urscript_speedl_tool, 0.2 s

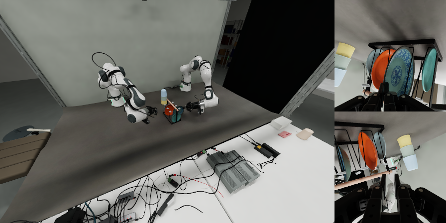R -122 637 850, 38 39 84, -82 -28 50, 17. L 179 701 954, -90 37 21, -11 27 -96, 5. Camera 828, 0 62 78, 100 0 0

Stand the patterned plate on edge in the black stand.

speedl(in_tool([0.000, 0.000, 0.000, 0.00, 0.00, 0.00]), a=5) # right
rq_move(207) # right
speedl(in_tool([-0.025, 0.048, 0.089, -0.10, -0.01, -0.05]), a=5) # left
rq_move(255) # left
